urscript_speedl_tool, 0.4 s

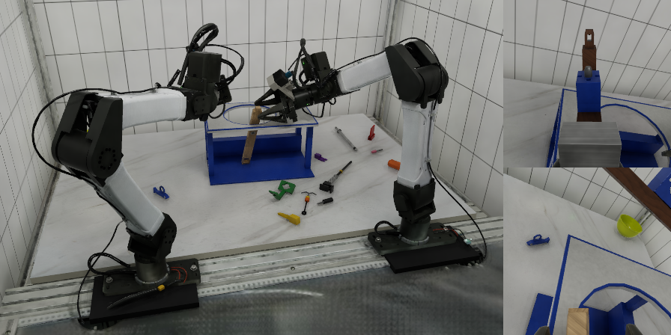R 23 465 1152, -96 28 -6, -18 -44 88, 45. L -106 383 1089, -3 20 98, 96 -28 9, 24. Camera 685, 0 49 87, 100 0 0

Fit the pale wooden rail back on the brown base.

speedl(in_tool([-0.001, 0.000, 0.000, 0.00, 0.00, 0.00]), a=5) # right
rq_move(128) # right
speedl(in_tool([0.000, 0.000, 0.000, 0.00, 0.00, 0.00]), a=5) # left
rq_move(255) # left
